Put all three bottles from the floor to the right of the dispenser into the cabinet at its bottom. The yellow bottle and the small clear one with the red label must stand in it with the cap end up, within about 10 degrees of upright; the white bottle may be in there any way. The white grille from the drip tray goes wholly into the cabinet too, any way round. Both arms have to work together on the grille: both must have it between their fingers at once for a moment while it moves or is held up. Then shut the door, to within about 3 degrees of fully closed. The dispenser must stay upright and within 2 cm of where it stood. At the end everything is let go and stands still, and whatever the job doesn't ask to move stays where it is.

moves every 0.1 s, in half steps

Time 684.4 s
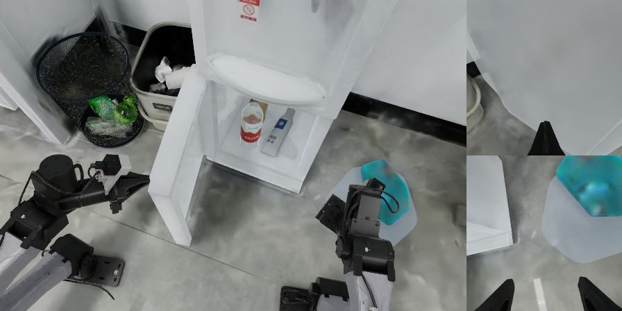C562 R566694320518578559584519449069 L455672331591524535536501407000

R496418490546454442508
R495416495546456444505
R496422499541466453505
R496430501537476464500
R495444505529484477500
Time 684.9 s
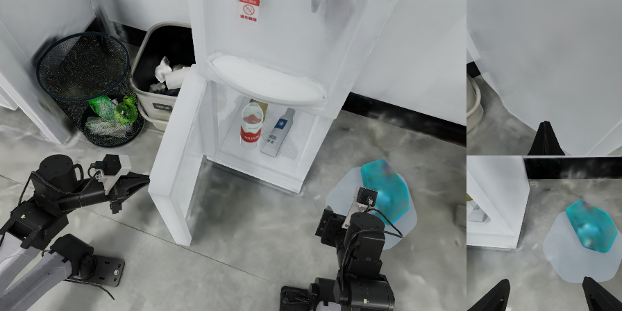C562 R565684316521560578596502472078 L455672331591524535536501407000

R497454507524490486500
R498462511521496493500
R498464511519496495500
R498464511520498497500
R500464510520498497500
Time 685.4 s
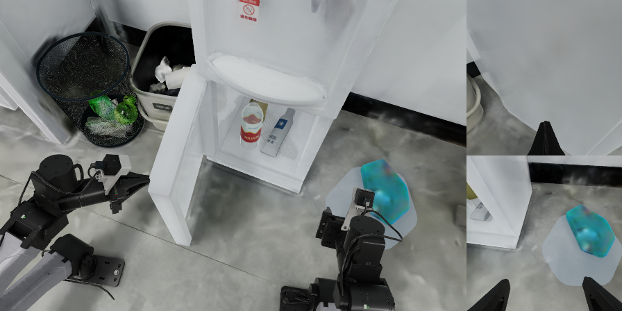C562 R565683316521557579597499475078 L455672331591524535536501407000

R500464510520500497500
R500470510518500497500
R499478508512500500500
R501488506506502501500
R502496502
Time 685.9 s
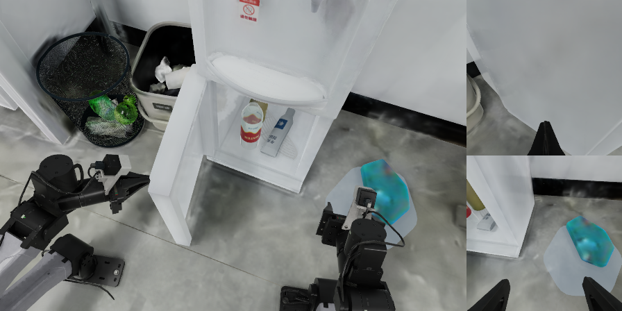C562 R565679317521551584597499476078 L455672331591524535536501407000

hold
hold
hold
L511490520504486497500
L524482539507474495500
L548480533507472493500
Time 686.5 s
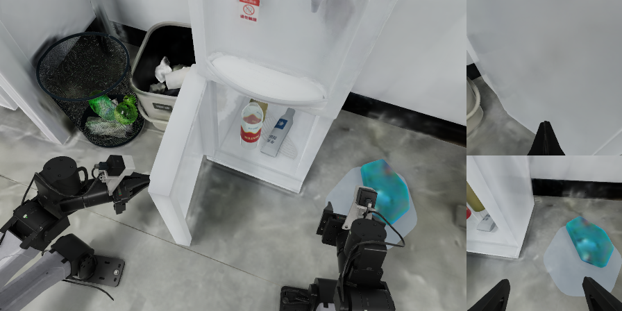C562 R565679317521550584597500476078 L458671331590524536537502407000

L561482529505470491500
L568484522502468489500
L569482524502466488500
L577476524502462486500
L587470523503460483500
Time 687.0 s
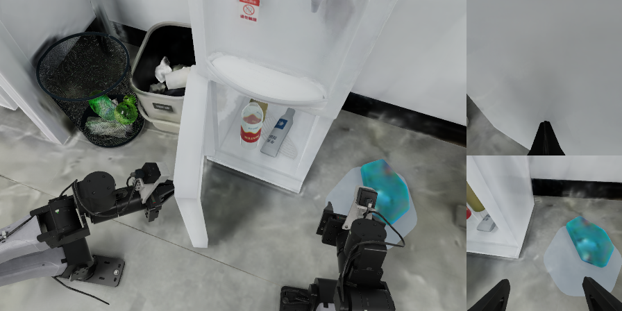C562 R565679317521550584597500476078 L475674328587526541542501409000

L602466520503464483500
L615452520505466481500
L618448532505466479500
L619456536503468481500
L613458551503468483500
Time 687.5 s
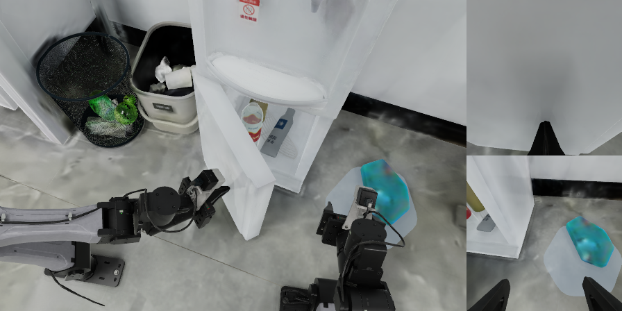C562 R565679317521550584597500476078 L500678329580531552553504416000

L611464559504470485500
L605468573502470488500
L600474579502470489500
L587474588502472489500
L570476596502472489500
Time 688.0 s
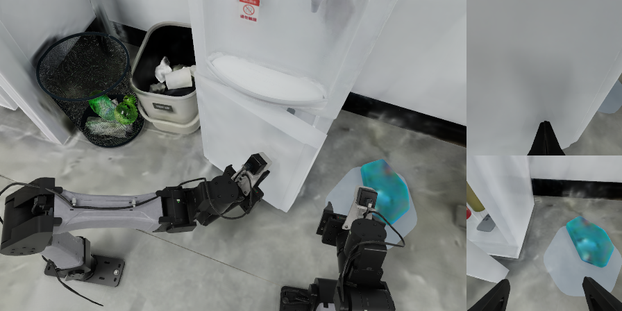C562 R565679317521550584597500476078 L522677340573529562564504423000

L546478588503476491500
L532482574503478491500
L519488554501484494500
L515492544501486496500
L507496533501488496500
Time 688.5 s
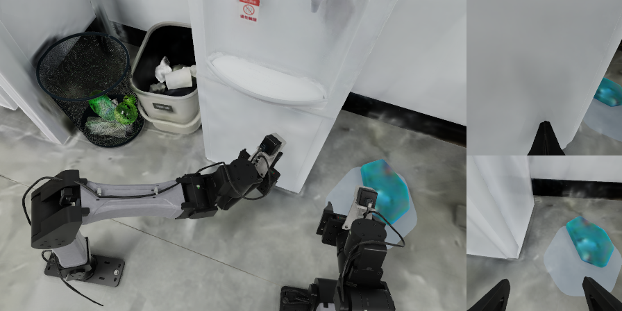C562 R565679317521550584597500476078 L529674349570526567569502427000

L502498528502488498500
L475490510502486498514
L452482493500482498508
L433478472500484498526
L418470456500486500519
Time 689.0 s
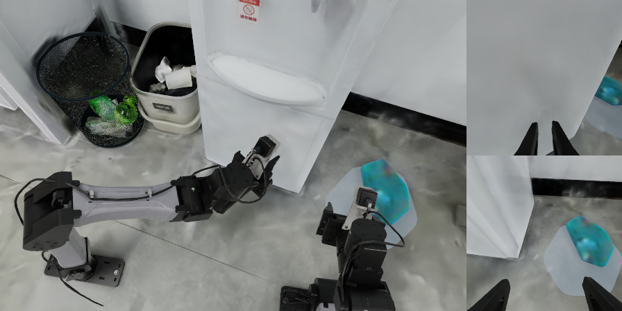C562 R565679317521551584597500476078 L524672347567526569571502430022

L433470450502494498528
L450480455502496498517
L466502479500494502509
L477512496499494504500
L482510503499492504500
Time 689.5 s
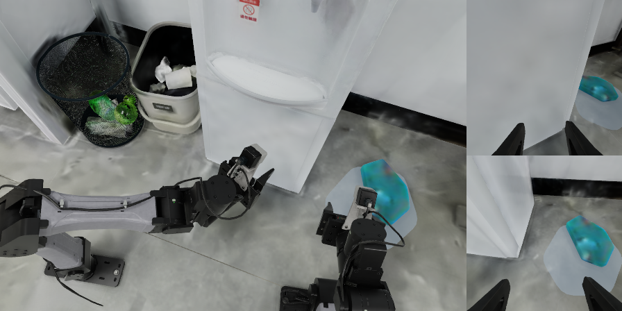C562 R565679317521551584597500476078 L518668340569524569571501429044

L483510505499492504500
L485508504499494504500
L484508502500494502500
L486506502
L490502502
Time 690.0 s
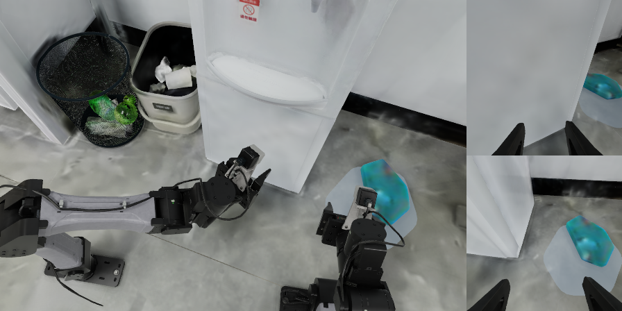C562 R565679317521551584597500476078 L516670340567525570572502431044

L496494501
L500494498
L500496498
hold
hold
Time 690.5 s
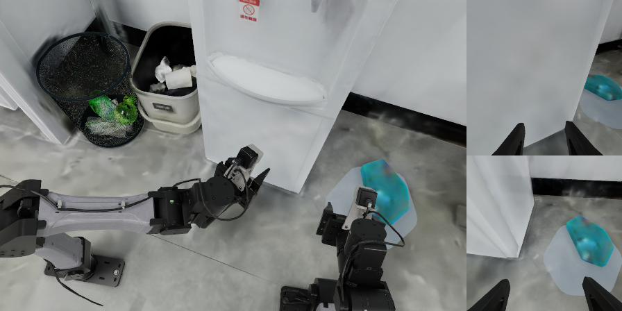C562 R565679317521551583597500476078 L516669340566524571573502431044

hold
hold
hold
hold
hold
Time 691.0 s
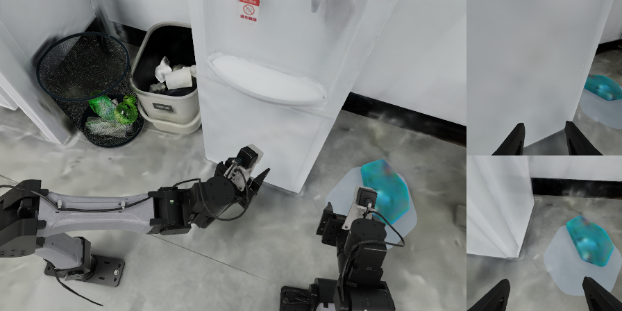C562 R565679317521551583597500476078 L516669340566524571573502431044

hold
hold
hold
hold
hold
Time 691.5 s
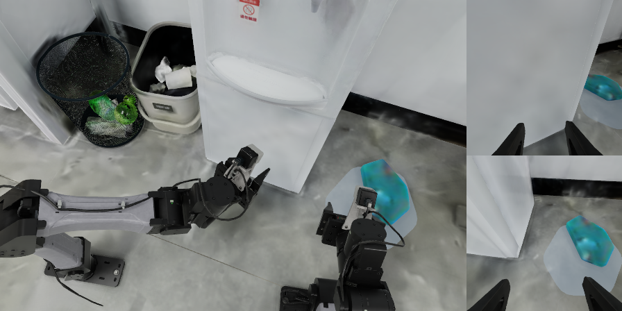C562 R565679317521551584597500476078 L516669340566524571573502431044

done
